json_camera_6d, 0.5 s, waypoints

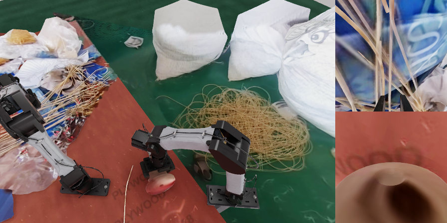R -46 265 810, -8 78 61, 93 -16 33, 81. L -673 -39 986, -24 14 96, -49 -87 0, 19. Camera 869, 1 -57 -82
{"right": {"position": [-0.046, 0.265, 0.810], "rotation": [-0.358, -0.599, 0.716, 0.930, -0.162, 0.330], "gripper": 0.081}, "left": {"position": [-0.673, -0.039, 0.986], "rotation": [-0.838, 0.471, -0.277, -0.490, -0.872, 0.001], "gripper": 0.019}}

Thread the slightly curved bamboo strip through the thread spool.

{"right": {"position": [-0.045, 0.254, 0.789], "rotation": [-0.356, -0.595, 0.720, 0.931, -0.156, 0.331], "gripper": 0.075}, "left": {"position": [-0.654, -0.060, 0.926], "rotation": [-0.841, 0.470, -0.269, -0.488, -0.873, 0.000], "gripper": 0.022}}
